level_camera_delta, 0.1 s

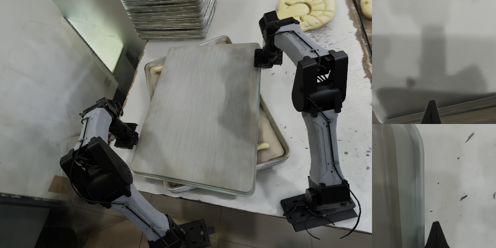R 184 661 599, -5 95 30, 98 10 -17, 0. L -374 662 296, 3 100 -4, 20 3 98, 0. Camera 732, -21 86 47, 97 24 0

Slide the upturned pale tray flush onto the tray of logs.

R500499496499500499500 L500500500500500500500
